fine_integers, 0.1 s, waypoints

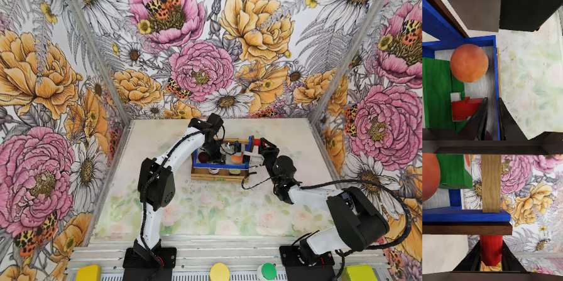R 407 -161 214, 98 19 0, 0 0 100, 30. L 348 10 159, -3 -46 -89, -99 11 -2, 17. Camera -126 71 889, 63 -1 -78, -1 -100 0
40688,-16109,21436,11105,13464,13432,2977,34755,964,15910,18348,-20581,4722,1651

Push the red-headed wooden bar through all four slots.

40697,-16180,21460,11183,13522,13564,0,33506,2056,13333,18866,-19908,3061,1780
